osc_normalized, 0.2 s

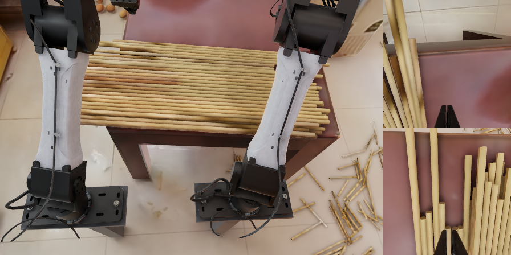R 385 -348 64, -16 -22 -96, -98 10 14, 8. L 513 76 91, 19 -3 -98, 98 -8 19, 3. Camera -124 -36 608, 46 -6 -89, -5 -100 4

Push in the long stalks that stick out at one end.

[0.001, -0.038, 0.029, -0.006, -0.020, 0.009, 0.84, -0.075, 0.131, 0.023, -0.022, 0.063, -0.009, 0.93]
